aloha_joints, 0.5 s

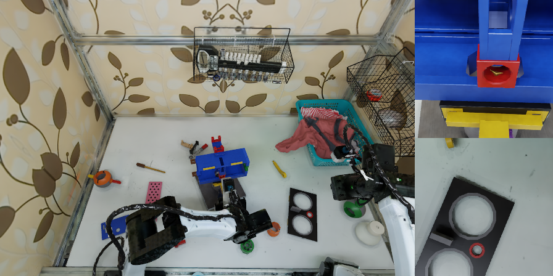R joints -11 60 66 -69 -9 -17, 237 -328 215, 46 7 -88, 13 -99 -1, 5. L joints -71 110 67 -35 -68 -76, 268 10 112, 91 21 -36, 23 -97 0, 26. Camera -120 54 893, 63 2 -78, 1 -100 -2
[-1.236, 1.923, 1.169, -0.611, -1.182, -1.334, 0.28, -0.195, 1.044, 1.154, -1.209, -0.159, -0.290, 0.06]

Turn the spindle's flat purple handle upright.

[-1.247, 1.937, 1.179, -0.627, -1.157, -1.342, 0.27, -0.195, 1.044, 1.154, -1.209, -0.159, -0.290, 0.06]
